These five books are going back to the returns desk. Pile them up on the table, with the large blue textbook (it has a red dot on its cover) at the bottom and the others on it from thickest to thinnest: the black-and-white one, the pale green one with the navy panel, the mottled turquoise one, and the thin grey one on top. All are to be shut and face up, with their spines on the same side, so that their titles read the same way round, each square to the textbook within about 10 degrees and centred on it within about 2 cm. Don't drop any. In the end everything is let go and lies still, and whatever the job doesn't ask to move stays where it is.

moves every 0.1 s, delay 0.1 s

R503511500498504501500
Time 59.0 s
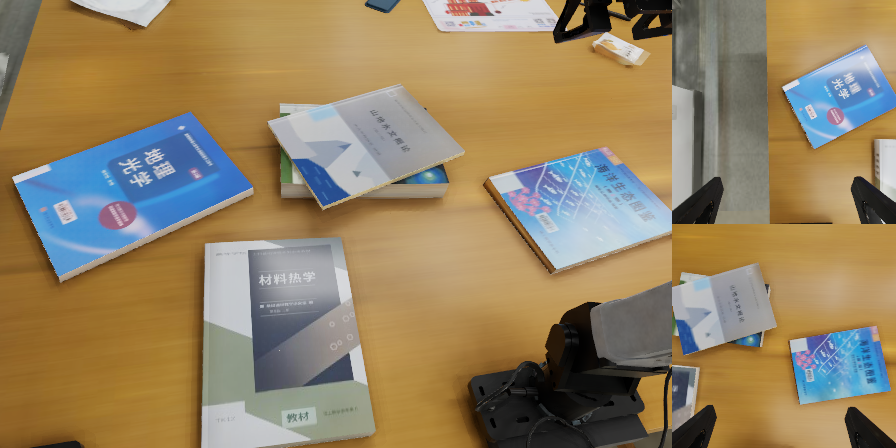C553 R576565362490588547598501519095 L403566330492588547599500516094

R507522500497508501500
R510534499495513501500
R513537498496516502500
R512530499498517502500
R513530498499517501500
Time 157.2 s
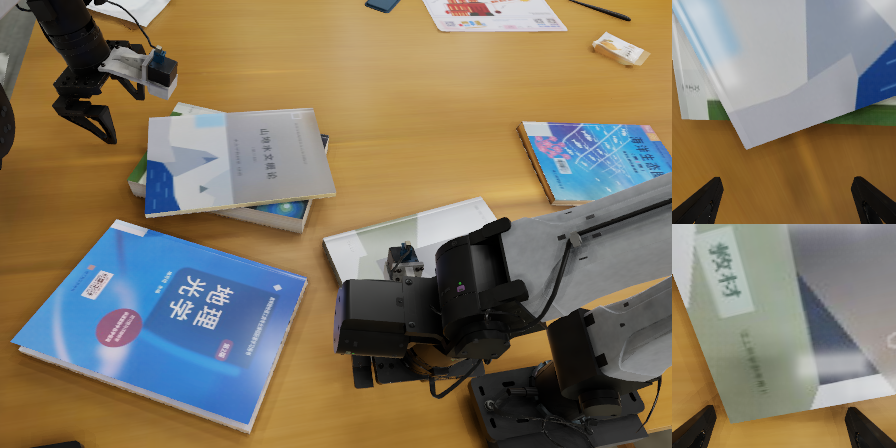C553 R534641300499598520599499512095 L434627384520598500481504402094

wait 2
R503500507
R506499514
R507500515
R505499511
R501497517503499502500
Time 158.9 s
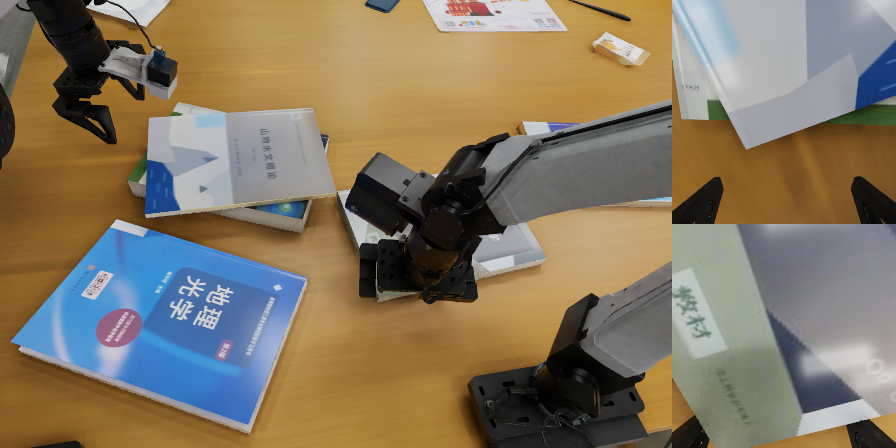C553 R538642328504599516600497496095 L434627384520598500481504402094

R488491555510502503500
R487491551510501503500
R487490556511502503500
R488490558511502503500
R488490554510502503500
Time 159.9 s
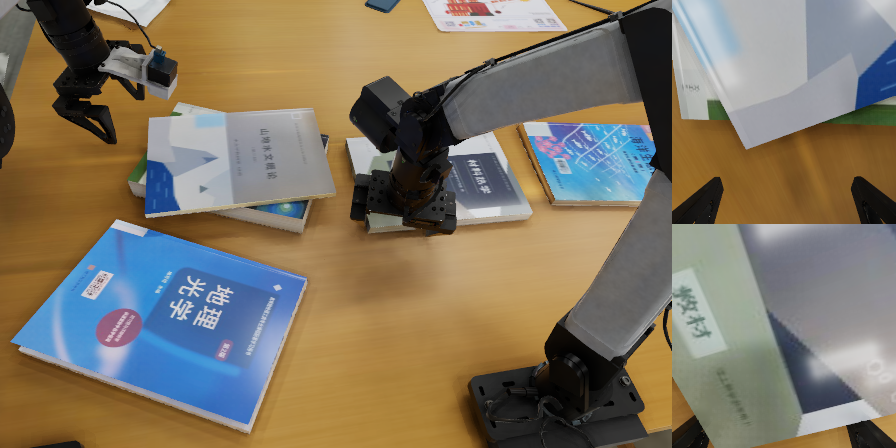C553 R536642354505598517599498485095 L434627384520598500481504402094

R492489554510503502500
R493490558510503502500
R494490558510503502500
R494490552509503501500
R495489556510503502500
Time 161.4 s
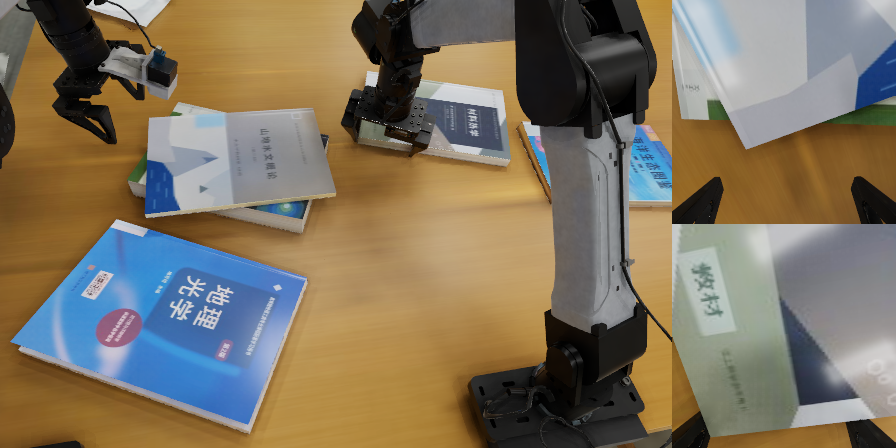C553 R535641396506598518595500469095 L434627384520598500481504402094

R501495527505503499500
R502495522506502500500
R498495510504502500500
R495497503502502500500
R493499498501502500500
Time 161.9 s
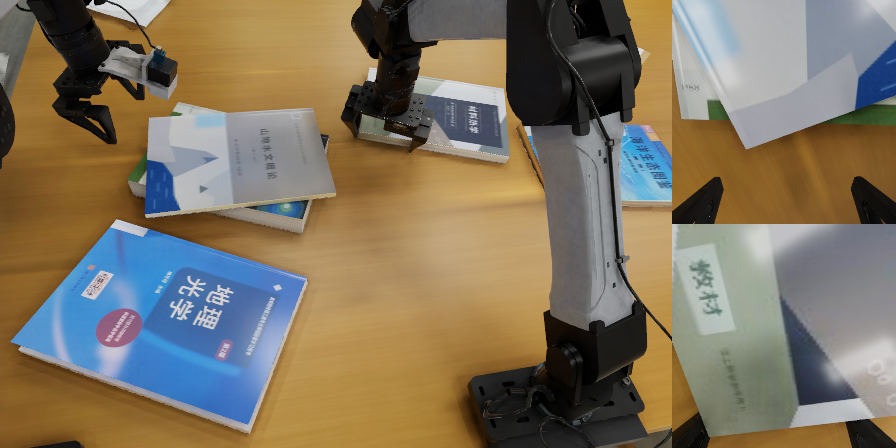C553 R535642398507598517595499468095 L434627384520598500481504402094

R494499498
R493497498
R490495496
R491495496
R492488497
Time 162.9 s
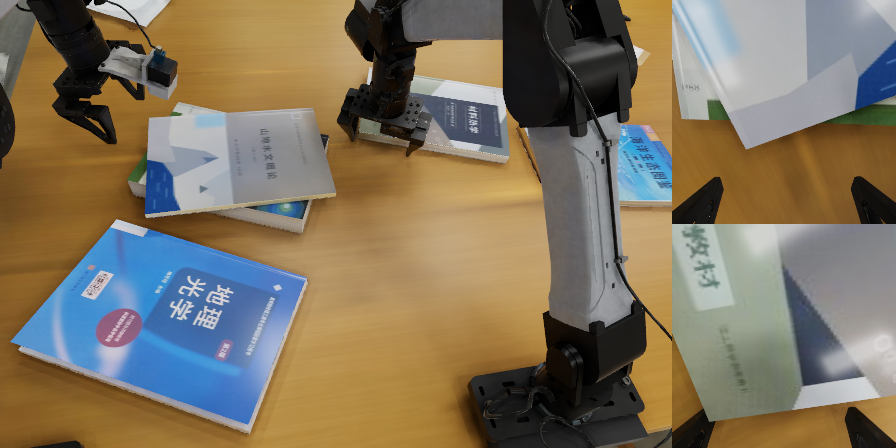C553 R533641395508599513594497467095 L434627384520598500481504402094

R494482506505501501500
R494482507505501501500
R495483507505501501500
R496486506504501501500
R499492503
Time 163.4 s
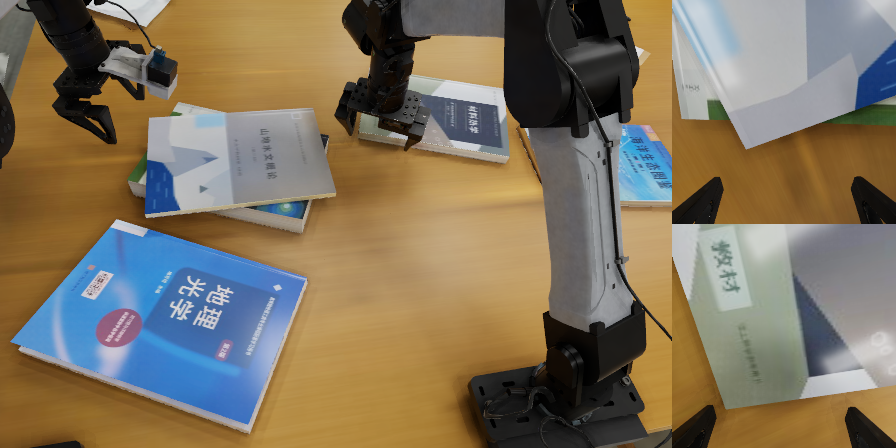C553 R532637396507598517594499466095 L434627384520598500481504402094

hold
R501503499
R501503499
R500503499
R500503500
R500503500
R500503500
R500503500
R500503500
R500503500
R500502500
R500502500
R500503500
R501503499
R501503499
R501503499
R500495499500500500460 L501499500499496500460
R500486499500500500460 L502498499498491499460
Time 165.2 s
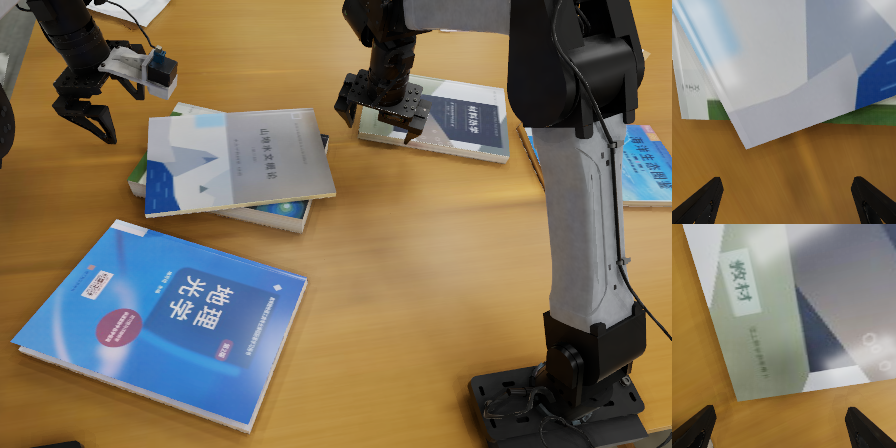C553 R532636397507598518594499466077 L434627384520598500482504402077

R498485498499498501461 L504497498497484498460
R495485497499497502482 L506496497496478498477
R492487494498494504490 L507494496496474497485
R488487490496492506500 L508492499497472496500
R484485490496490507500 L510492501497471495500
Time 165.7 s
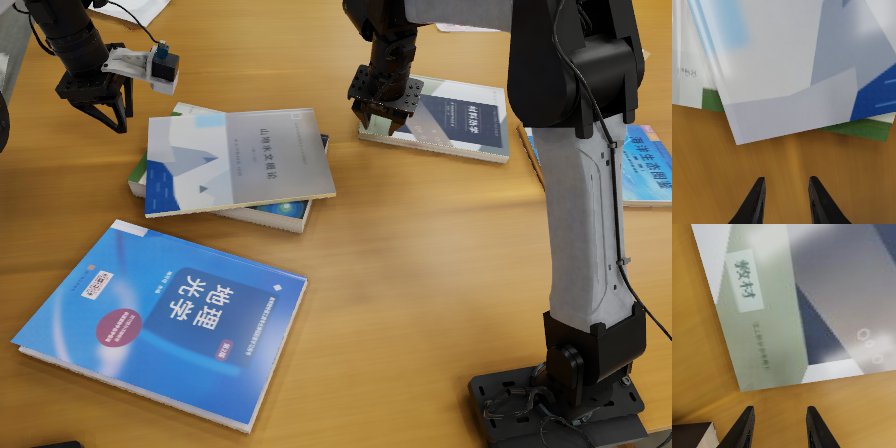C553 R531634396506599515595499468039 L434626381520598498505497400032

R482483491497490508500 L511492502498471495500
R482483490497489509500 L512494501497471494500
R482484489497489509500 L512494500496471494500
R482482489497489509500 L512493502497471494500
R481480490498489509500 L512493501497471494500
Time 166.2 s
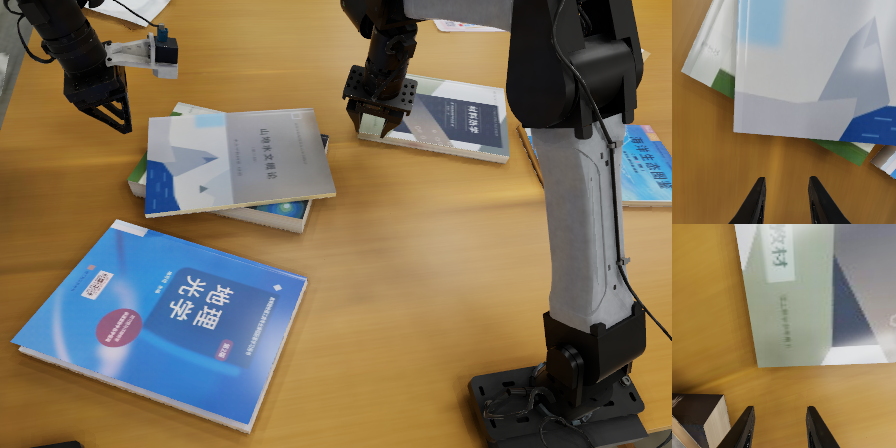C553 R527633393498600510597504478039 L436624379524597500538491408032

R481478490499489510500 L512493500496471494500
R481478489499489510500 L512493501496471494500
R482479489499489510500 L512493502496471494500
R482480489499489511500 L512494500496471494500
R481482489499489511500 L512494500495471494500
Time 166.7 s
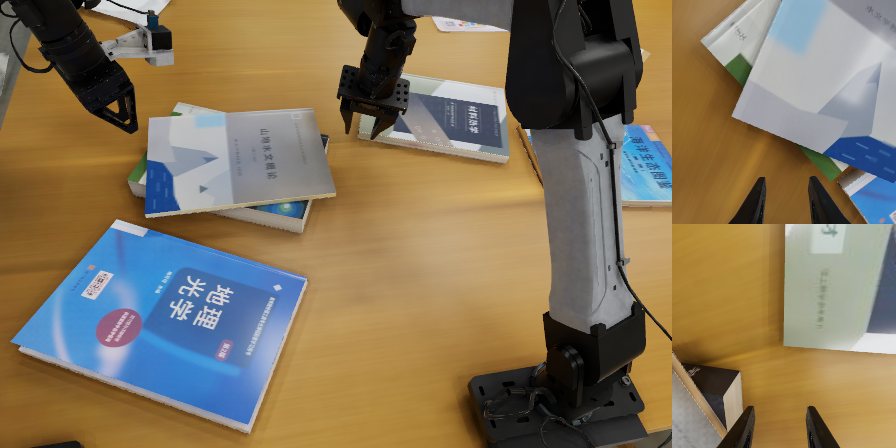C553 R522631390490599505599510488039 L438623377527596501566482427032

R481484488499489511500 L512493501496471494500
R481483487499488511500 L511493502496471493500
R481482487500488511500 L512494500495471493500
R482482486500489511500 L512494500495472493500
R483481485499489512500 L512494501495472493500
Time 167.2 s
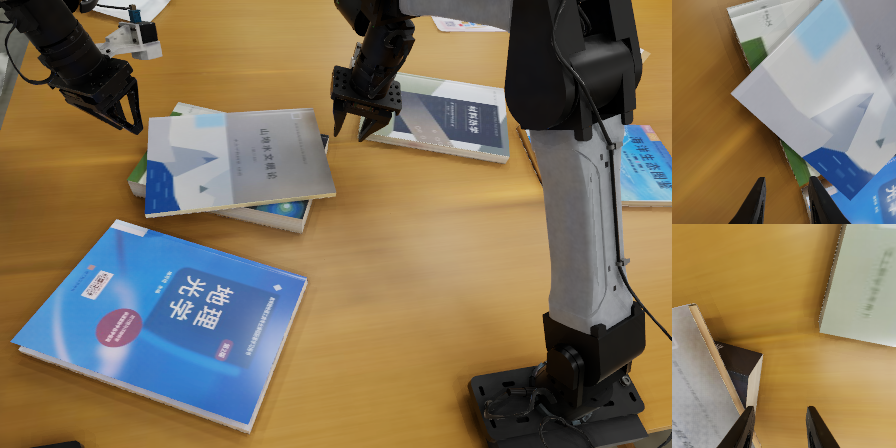C553 R517630387481598500598519498039 L440622374531595503585473456032

R483480485499489512500 L512495500494472493500
R483479486499489512500 L512495500494472494500
R483478485499489512500 L512495499494472494500
R484477484499489511500 L511495500495474494500
R486478486500491510500 L511495502497480495500
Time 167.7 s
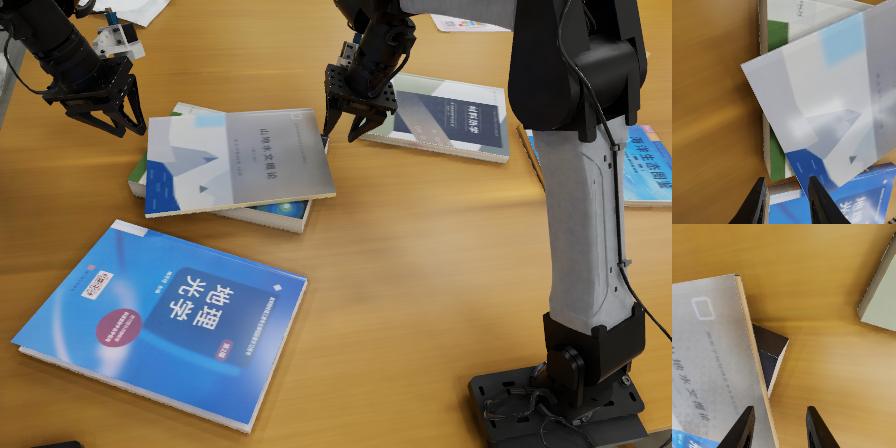C553 R513628384472596495596528507039 L442621372535594504593466489032

R488478487500492509500 L511495503497483495500
R489478489500493509500 L510497503498485495500
R489478488500493509500 L510497501497486495500
R489479489500493508500 L510497501498487496500
R489478490501493508500 L509496503498488496500
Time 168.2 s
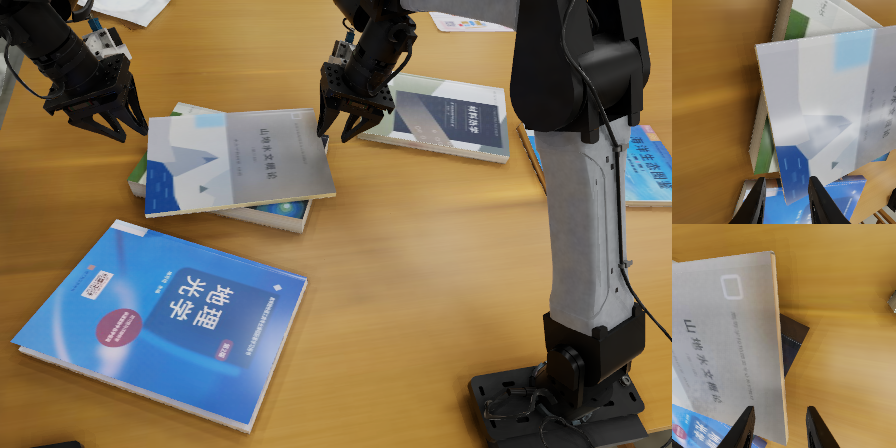C553 R510626381468594492594533512039 L443620370537593505592462510032

R489477490501493508500 L509497502498488496500
R490478493502495508500 L509497503499492497500
R491478495502496507500 L508498503500495498500
R492479496502497507500 L507498504502498498500
R493480496502497506500 L507498505502499498500
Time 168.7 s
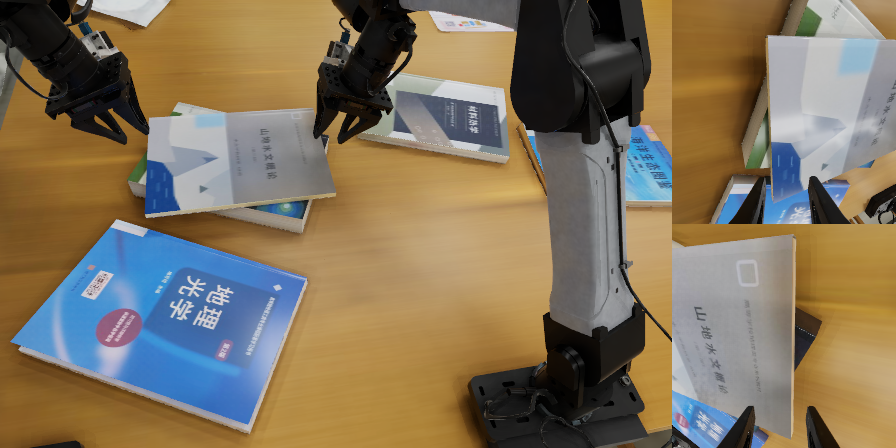C553 R509625380466593490592535515039 L443620370538592506590461520032

R493480497502497506500 L507498504
R494481497502498506500 L507498505
R494482498502498505500 L506498504
R496488498502499504500 L504498503
R498496499 L501499502
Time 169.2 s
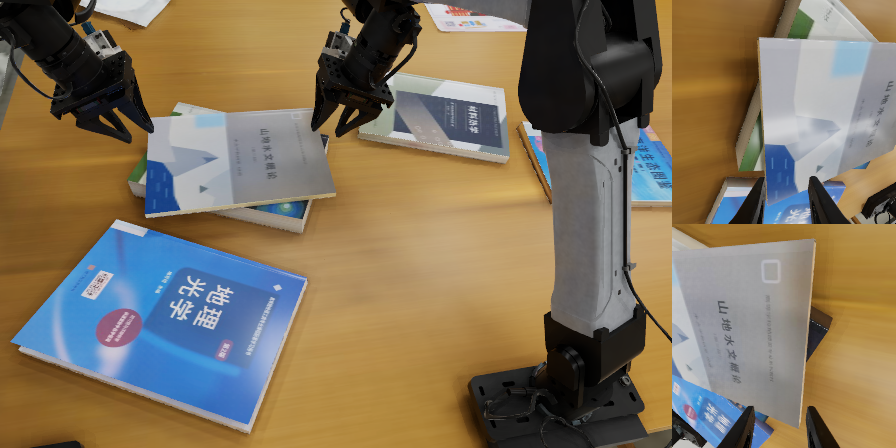C553 R508619379461592491590539518039 L445619371540591507589460520032

R499502499
R501505499
R501506499
R501506499
R501506499
R501505499
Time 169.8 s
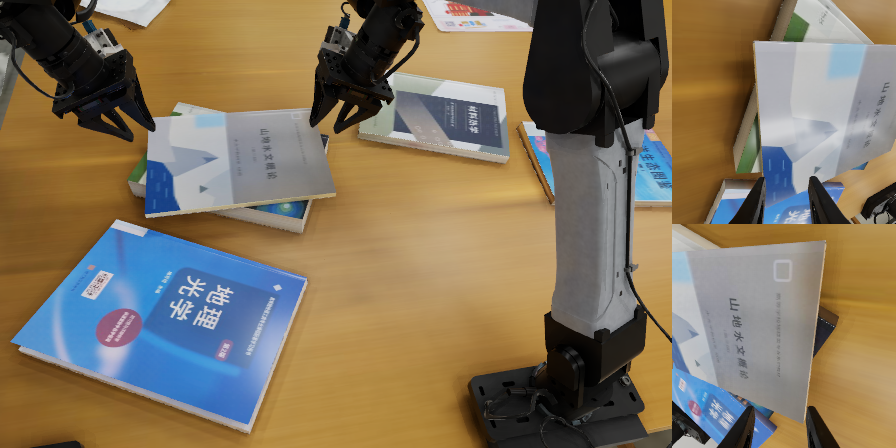C553 R508619379461592491590540518039 L445619371540591508589459520032

R501504500
R500503500
hold
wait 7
R500511501 L501510499
R499519502 L502517498
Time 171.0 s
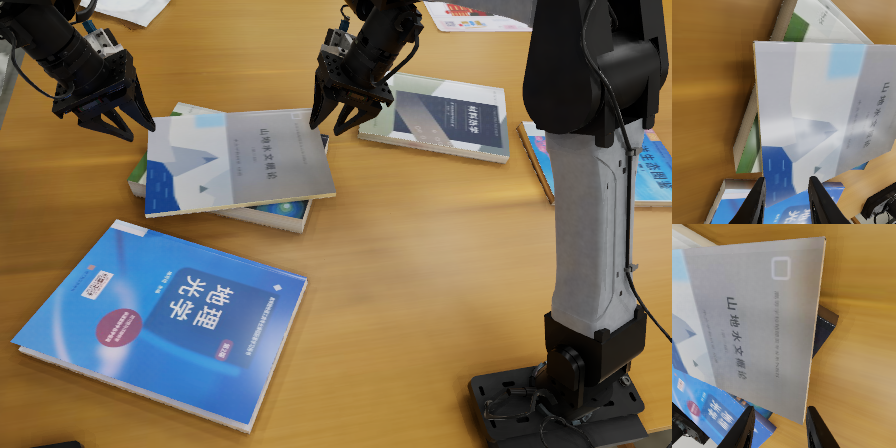C553 R507620379461592491590540518039 L445619371540591508589459520032

R499525502 L502523497
R498525503 L502522499
R498523504 L502518502
R498520503 L503515503
R499515502 L503511503
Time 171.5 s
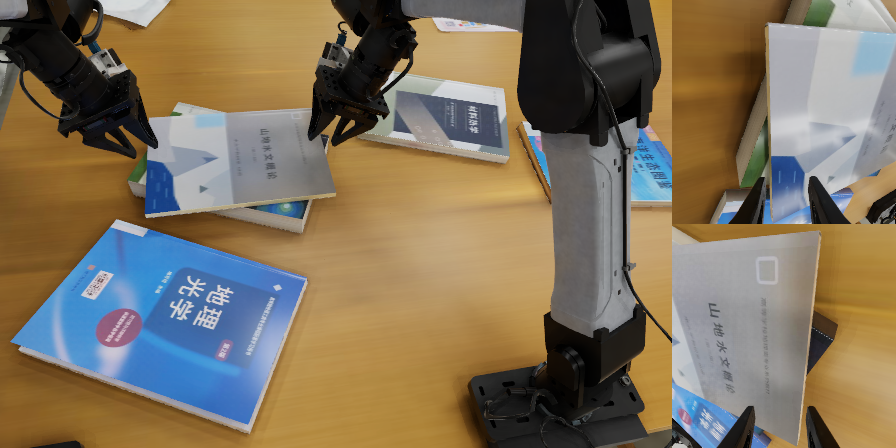C553 R507626379461592491590540518039 L445626369540591507589459520032

R499514501 L503511502
R500514501 L503511502
R501516500 L503513501
R501516500 L503513500
R501514500 L502514500
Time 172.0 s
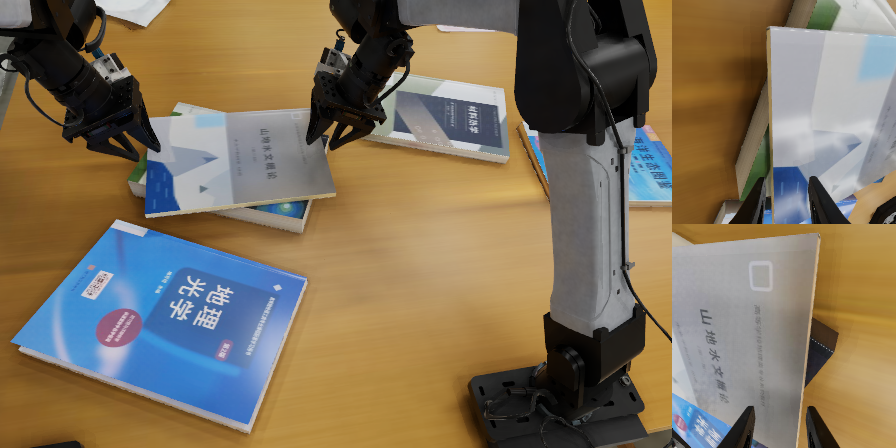C553 R507629379460591492590541518039 L446628370540591508589459520032

R501511500 L502512499
R501509499 L502511499
R502508499 L502510499
R501508499 L501509499
R501508499 L502509498
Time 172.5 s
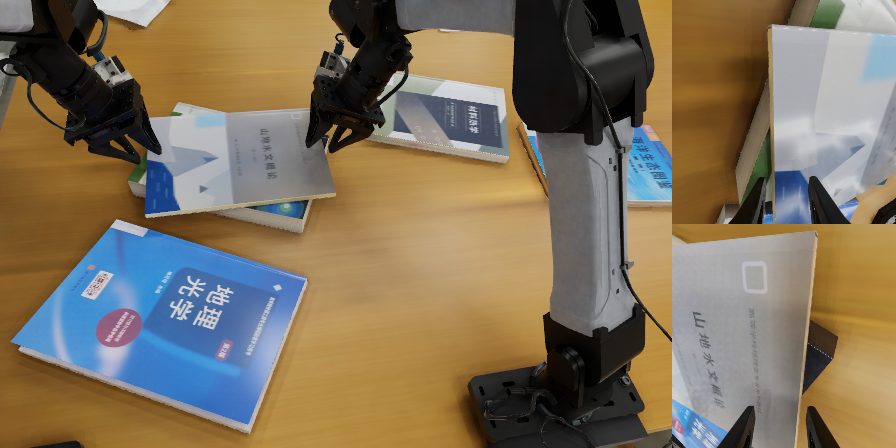C553 R506630380460591492589541519039 L446629370540591509589459520032

R501507499 L502509498
R501505499 L501509498
R501502499 L501508499
L500507499
L500507499
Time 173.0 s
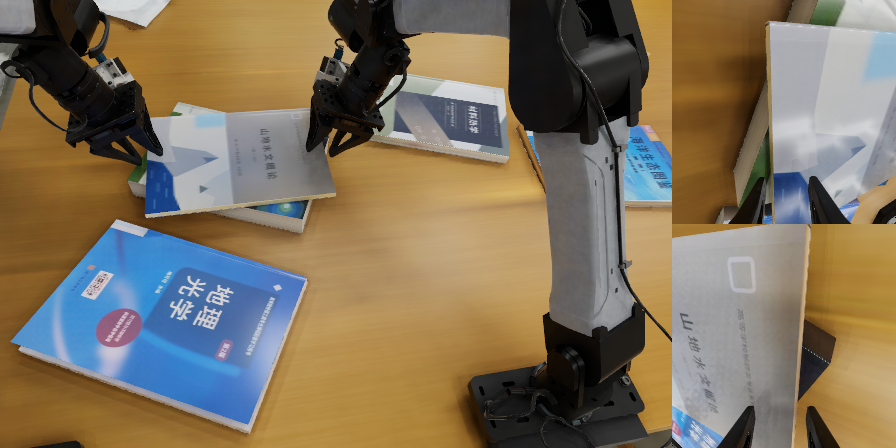C553 R507632379461592491590540518039 L446629370540591509589459519032

L500506499
L500505499
L500503499
hold
hold
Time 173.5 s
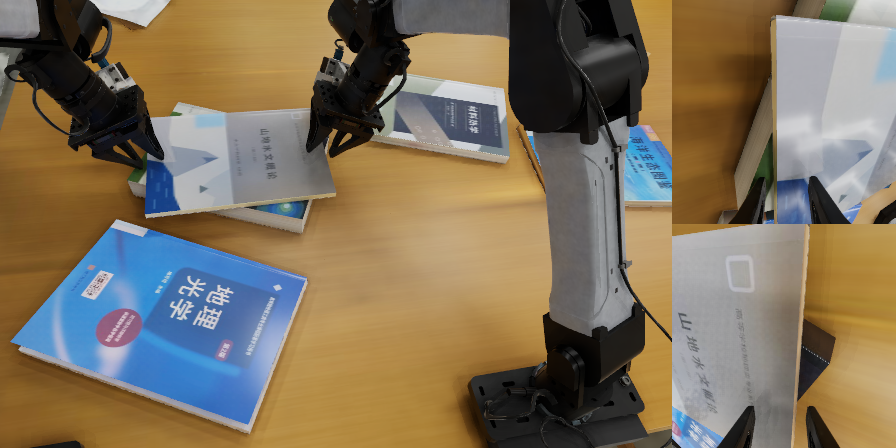C553 R507632379461592491590540518039 L446631369540591507589459520032

hold
R498500500 L501499501
R495500499 L502500502
R493500499 L505499503
R491500499 L507499503
R488498500500499502500 L511498504502502498500
R485495501501499505500 L513497505502503496500
R487494503501499505500 L510497505502502496500
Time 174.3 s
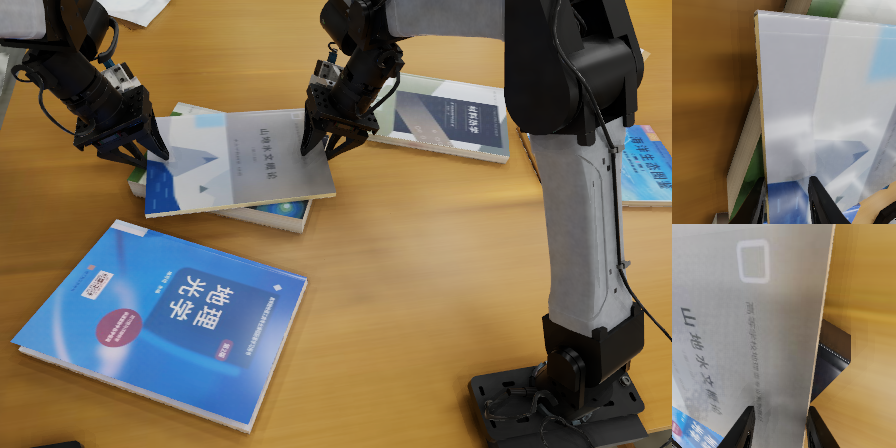C553 R505633377462592489590539518039 L448631369540591507589459520032

R488493504501499505500 L510497504501502496500
R488493504501499505500 L510497503501502496500
R488493504501499505500 L510497503501502496500
R480489502501498509500 L518493504502503493500
R472485500502496512500 L525490505503504490500
R467483499502495514500 L530488506504505488500
R461480498502494517500 L536485506504506486500
R464480499502495516500 L532485506504505487500
R468481501502495515500 L529486507504505488500
R467473501503495515500 L529478507505505488500
R466465501503495515500 L530471508505505488500
R466456501503495515500 L530462507506505488500
R467449500503495515500 L530455507506505488500
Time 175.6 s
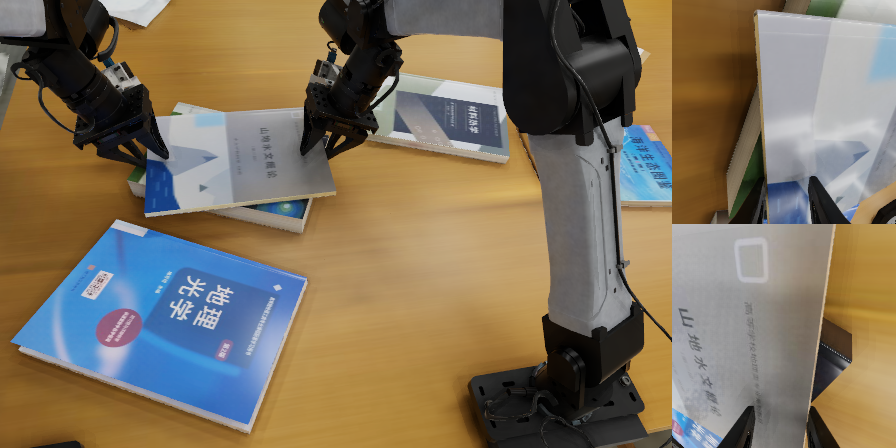C553 R505631378463592489590539518039 L448630370540591507589459520032

R473450496503495516500 L535454503506505488500
R479453491502495516500 L541453499506505488500
R479458491502495516500 L541458499507505487500
R477459493503495517500 L538459502508505487500
R472462494505495517500 L534460505509505487500
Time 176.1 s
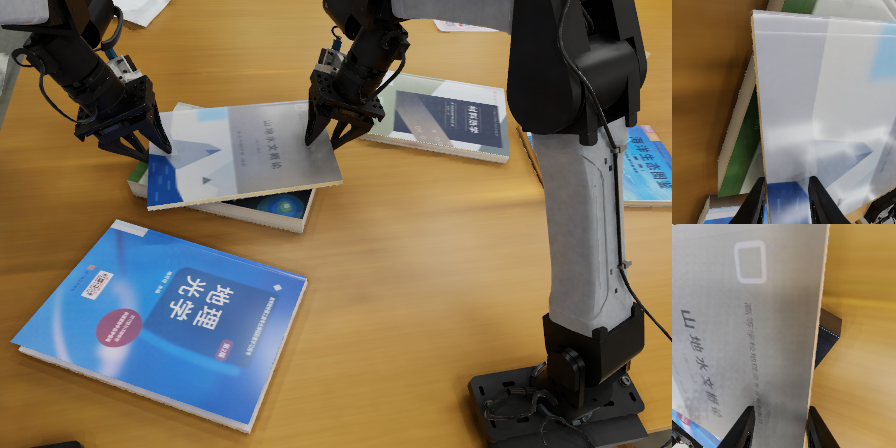C553 R507626377464593488591538516039 L450627368540592504589460521032

R470464495505494517500 L531461505509505487500
R470466495504494517500 L531461506509505487500
R469466496505494517500 L531461506510505487500
R469466496505494518500 L531461506510505487500
R469466496505494517500 L531461507510505487500
R483467491506495518500 L542461500512505487500
R497469487508496519500 L554459494515506487500
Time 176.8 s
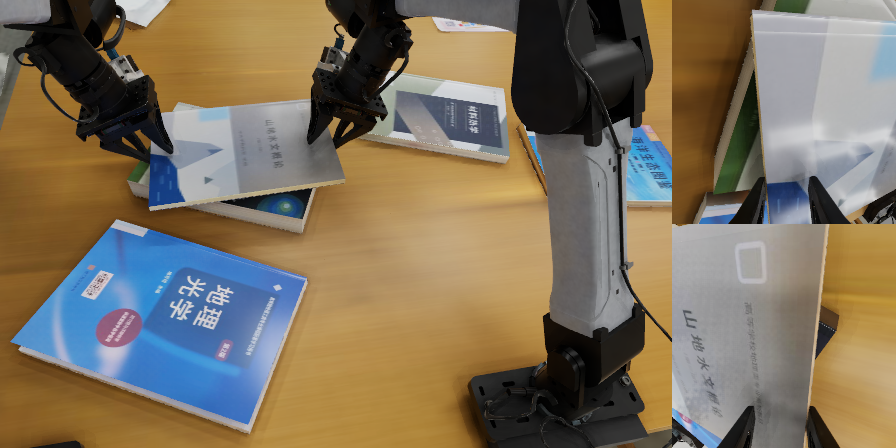C553 R507626377464592488591538516039 L451626368540592504589460521032

R495468488508496519500 L553460495515506487500
R494465491508495520500 L557459497515506485500
R490465493509494522500 L557461500514505484500
R486467491508493522500 L554465499513505484500
R492468487507493521500 L560464495512505485500
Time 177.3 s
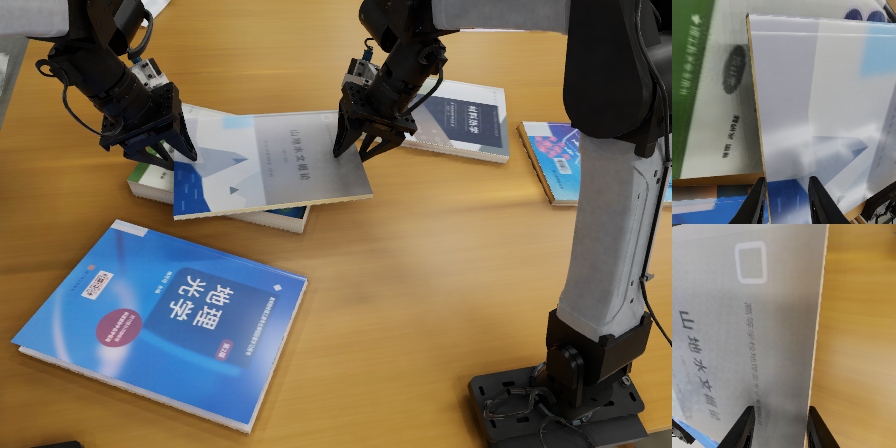C553 R519626370464593490592538514039 L463624362541591506589458517032

R495468487507494521500 L562462495512505485500
R488468490507494521500 L555462499512505485500
R491469488506494520500 L558461498513505484500
R493470487506494520500 L560461497513505484500
R489472487505493520500 L555461499513505484500
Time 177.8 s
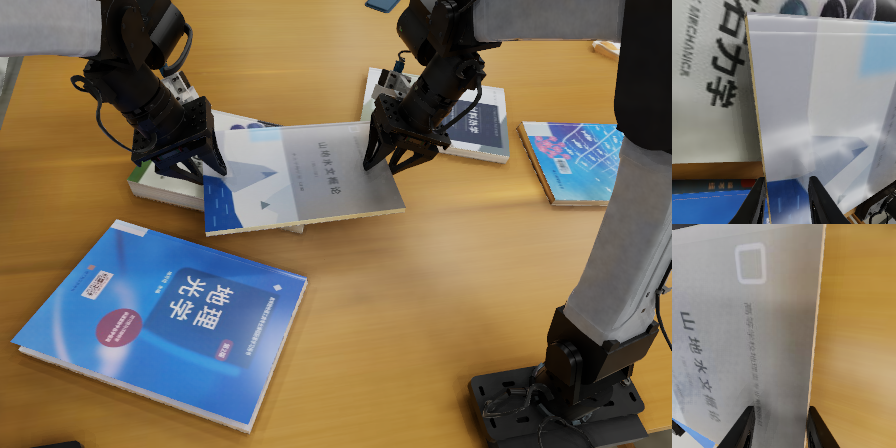C553 R530626364463593491592538514039 L473624356542591506589458517032

R494472486505494520500 L558460498513505484500
R497474485505494519500 L558460498514504484500
R493475485504494519500 L554460501514505484500
R497475483504495518500 L556459500514505484500
R500477482503495518500 L557459500514504484500
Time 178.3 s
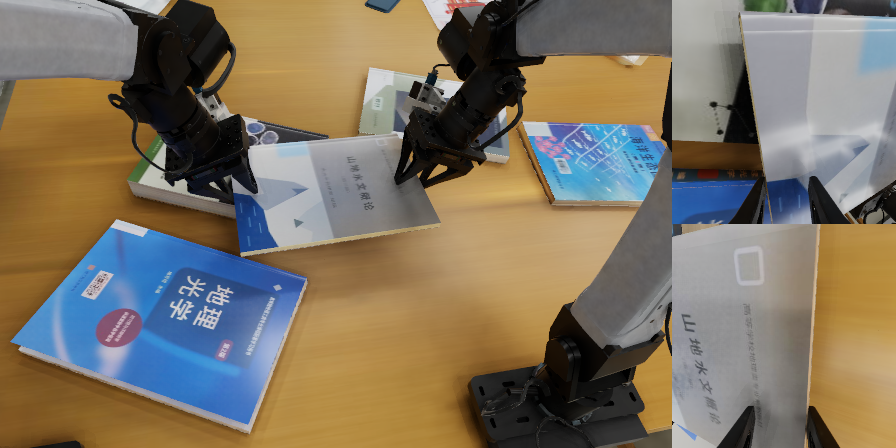C553 R540625359463593492592537514039 L483624350541591505589459517032

R496478483503495517500 L553459503514504483500
R500479480502496517500 L556459501514503483500
R503481478502496516500 L556459501514502483500
R499481479501496516500 L552459504514503484500
R502482477500496515500 L556457503514503483500
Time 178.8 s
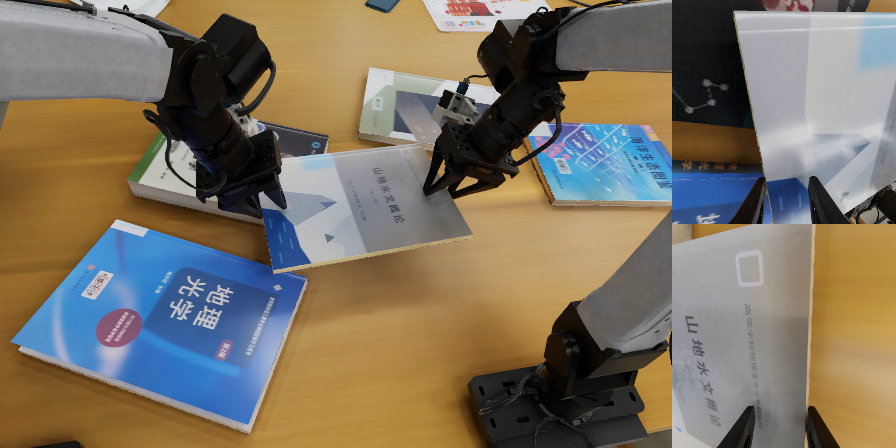C553 R551625354463593495592538514039 L495624343541591504590459516032

R504483475500496515500 L558456504514502483500
R500484476499496515500 L553456508515502483500
R504484472499497514500 L558456507515502483500
R506485470498496514500 L561455509515501482500
R501485473498497514500 L556455514515501482500
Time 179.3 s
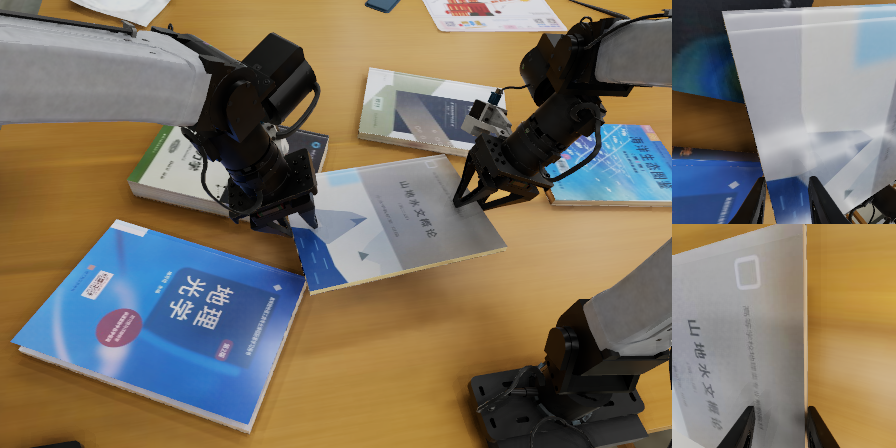C553 R561625349462592496591538514039 L505624336541591503590459516032

R492485478497496513500 L547456519515501482500
R495486475497496513500 L549458518514500482500
R505488467496498512500 L559460512514501482500
R503488468496499512500 L557460512514502483500
R504493465496498512500 L560468509513502483500
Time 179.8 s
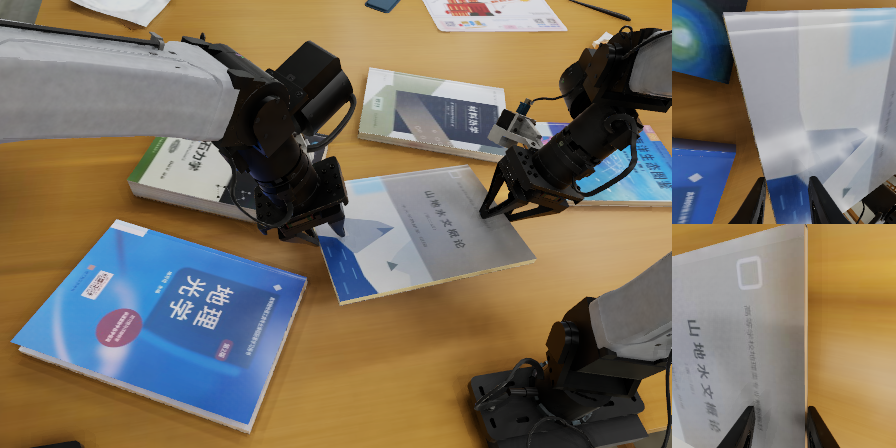C553 R570625345462592497591538513039 L514622331542590504589457515032

R504499464495496512500 L562473509512500483500
R501499465494497512500 L559472512512500482500
R501504464493497512500 L561475511512500481500
R499507464492497513500 L561475513513500480500
R498508464491498513500 L560473516514500480500
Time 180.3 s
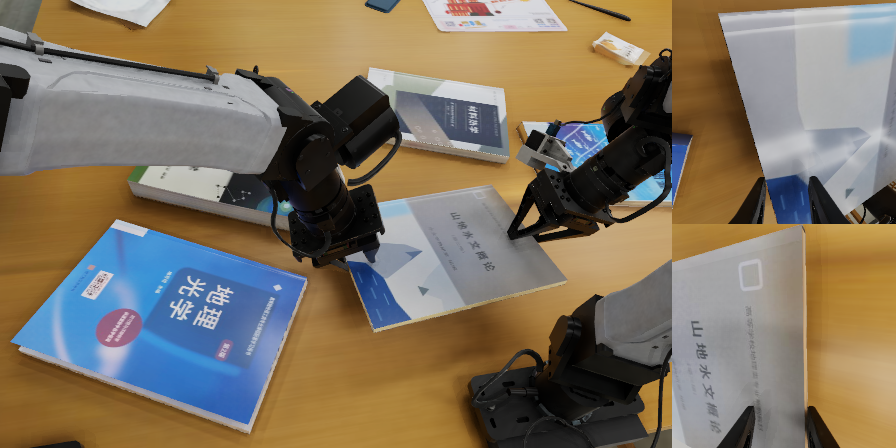C553 R578629338461592497591539513039 L522627326541591502590459516032

R495510468492497513500 L559475516514500480500
R491508472494497512500 L556474519514500480500
R488506474494498512500 L554471521514500479500
R484503476494498512500 L548471522513500480500
R480501478494499512500 L544469524513500480500
